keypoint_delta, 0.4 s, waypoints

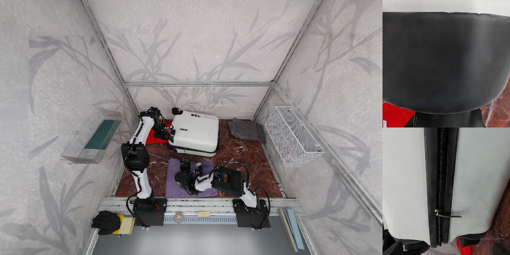R -45 785 381, -2 8 100, 0 100 -8, 82. L -197 719 522, 25 96 12, -19 17 -97, 44. Camera 892, -1 77 64, 100 1 0

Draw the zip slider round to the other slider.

R501505500505495500510504499 L500502507509493553493506468
